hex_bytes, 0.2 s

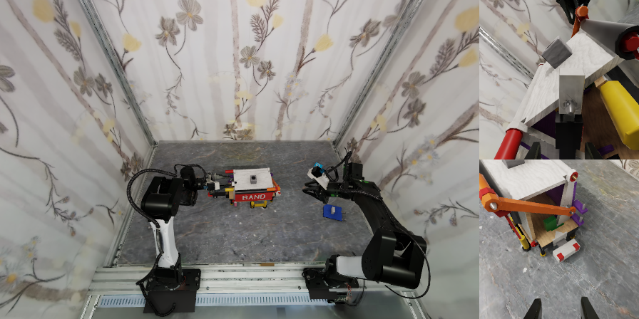R 295 717 439, -71 58 40, 49 -1 87, 30. L -45 759 499, 99 2 12, 8 68 -73, 35. Camera 893, 1 77 64, 100 -1 0

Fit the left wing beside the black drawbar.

800800800800800800AD77FC7FF7CD8008008009F1
